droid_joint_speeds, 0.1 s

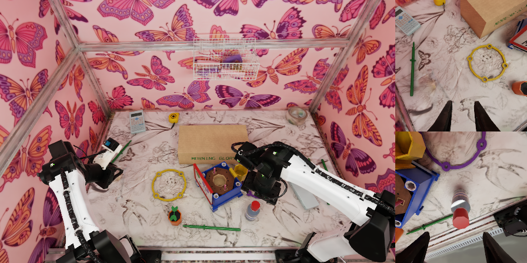R joints 45 84 77 -84 1 76, 171 -135 166, 0 -2 -100, -51 -86 2, 69. L joints 35 68 68 -72 36 62, 248 352 218, 54 -35 -77, -55 -84 0, 28. Camera -128 62 880, 64 1 -77, 0 -100 -1

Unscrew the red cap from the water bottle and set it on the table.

[0.01, 0.01, -0.01, -0.01, 0.01, -0.07, 0.24, 0.00, 0.00, 0.00, 0.00, 0.00, 0.00, 0.70]
